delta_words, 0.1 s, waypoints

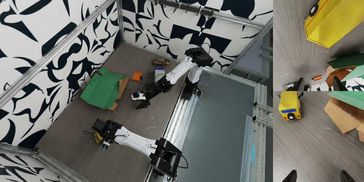R -3 852 391, -76 59 -28, -33 3 95, 64. L -128 820 234, -6 88 48, -92 -24 32, 45. Camera 944, 0 87 50, 100 0 0

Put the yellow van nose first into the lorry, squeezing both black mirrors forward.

R right 17 down 13 away 34 tipaway 1 cw 2 tipright 3 open 1 L right 1 up 9 near 4 tipnear 3 cw 2 tipleft 1 open 1
